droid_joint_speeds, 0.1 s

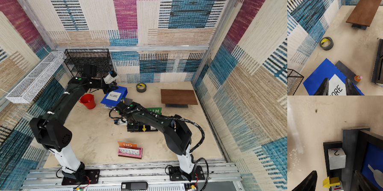R joints 51 115 96 -65 6 -39, 270 5 81, 16 2 -99, 99 0 16, 65. L joints -12 108 109 -46 34 43, 467 113 268, 46 -66 -59, -88 -44 -20, 29. Camera -66 -59 784, 65 -1 -76, -3 -100 -1

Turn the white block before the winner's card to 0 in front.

[0.01, 0.03, -0.01, -0.02, 0.03, 0.03, 0.32, 0.00, 0.01, 0.03, -0.03, 0.00, 0.00, 0.69]
